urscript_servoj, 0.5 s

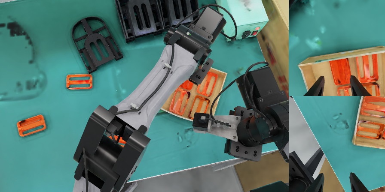R joints 5 61 47 -70 -8 -60, 164 -186 104, 6 16 -99, 91 -41 -1, 45. L joints -46 137 121 -59 -1 -3, 372 -147 54, 20 -17 -96, -69 -72 -1, 45. Camera 81 31 822, 30 -6 -95, -21 -98 0
servoj([0.0901, 1.0723, 0.8120, -1.2205, -0.1392, -1.0402]) # right
rq_move(130) # right
servoj([-0.8004, 2.3943, 2.1185, -1.0213, -0.0151, -0.0453]) # left
rq_move(129) # left

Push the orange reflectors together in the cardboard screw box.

rq_move(133) # right
servoj([-0.6710, 2.3876, 2.2232, -1.2983, 0.2751, 1.1812]) # left
rq_move(133) # left
